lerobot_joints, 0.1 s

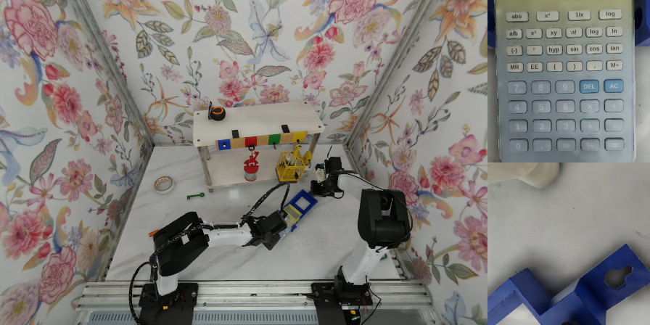R joints -2 106 67 -33 -11 1, 399 -286 38, 32 19 -93, 0 -98 -20, 0. L joints -64 109 64 -18 -7 -15, 209 -73 23, 31 -35 -88, -74 -67 0, 36. Camera -110 31 878, 64 1 -77, 0 -100 -1
{"right_j1.pos": -2.4, "right_j2.pos": 106.0, "right_j3.pos": 67.3, "right_j4.pos": -32.5, "right_j5.pos": -11.4, "right_j6.pos": 1.1, "right_grip.pos": 0, "left_j1.pos": -64.4, "left_j2.pos": 109.1, "left_j3.pos": 63.8, "left_j4.pos": -17.6, "left_j5.pos": -6.8, "left_j6.pos": -15.0, "left_grip.pos": 39}

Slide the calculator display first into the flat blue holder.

{"right_j1.pos": -2.1, "right_j2.pos": 107.9, "right_j3.pos": 66.6, "right_j4.pos": -35.1, "right_j5.pos": -11.8, "right_j6.pos": 1.6, "right_grip.pos": 0, "left_j1.pos": -63.7, "left_j2.pos": 111.8, "left_j3.pos": 67.4, "left_j4.pos": -18.1, "left_j5.pos": -6.6, "left_j6.pos": -14.5, "left_grip.pos": 39}
